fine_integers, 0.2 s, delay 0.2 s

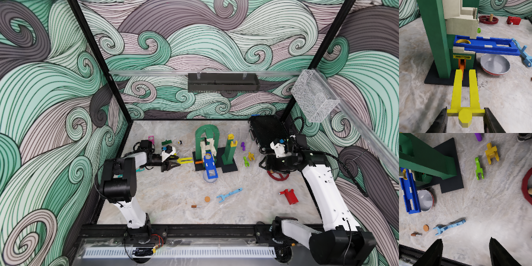R 249 -257 202, 37 34 -86, -3 -93 -37, 55. L 336 175 96, 19 -91 -37, -97 -22 5, 41. Camera -126 57 887, 64 0 -76, 0 -100 0
24912,-25732,20231,-27181,1413,-5211,5497,33614,17510,9635,16894,-13040,10946,4095

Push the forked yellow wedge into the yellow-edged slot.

24371,-30236,19116,-29283,-1119,-7028,5568,34463,17429,8090,15723,-12896,11492,0
